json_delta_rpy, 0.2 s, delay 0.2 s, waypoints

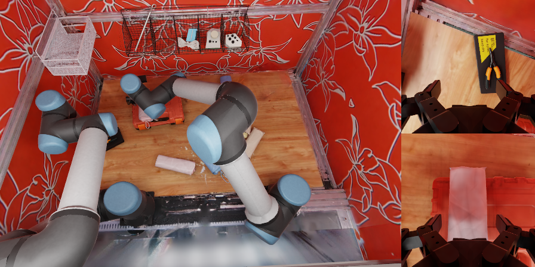R 500 290 101, 36 5 -93, 14 -99 0, 85. L 254 484 179, 0 0 -100, 94 35 0, 85. Camera -188 29 1033, 47 -1 -88, -5 -100 -1

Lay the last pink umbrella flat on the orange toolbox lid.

{"right": {"position": {"x": -73.4, "y": -32.4, "z": 44.3}, "rotation": {"roll": 0.3, "pitch": -0.3, "yaw": 8.0}}, "left": {"position": {"x": 0.3, "y": -0.7, "z": 0.2}, "rotation": {"roll": -0.1, "pitch": 0.2, "yaw": -0.5}}}
